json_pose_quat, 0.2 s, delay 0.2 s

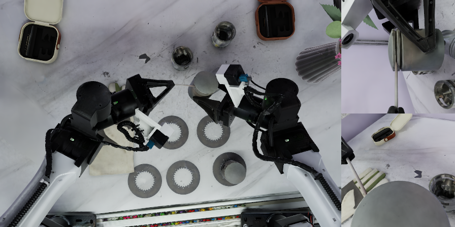R 364 -84 158, 41 83 -38, 78 -54 -32, 57. L 367 4 207, 41 -86 -30, -27 20 -94, 2. Camera 274 12 865, 5 -2 -100, -1 -100 2
{"right": {"position": [0.364, -0.084, 0.158], "rotation": [0.372, -0.773, -0.306, -0.412], "gripper": 0.057}, "left": {"position": [0.367, 0.004, 0.207], "rotation": [0.084, -0.237, 0.769, -0.588], "gripper": 0.002}}

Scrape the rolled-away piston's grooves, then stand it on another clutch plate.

{"right": {"position": [0.360, -0.082, 0.162], "rotation": [0.317, -0.808, -0.239, -0.435], "gripper": 0.017}, "left": {"position": [0.360, 0.006, 0.211], "rotation": [0.149, -0.286, 0.752, -0.575], "gripper": 0.000}}
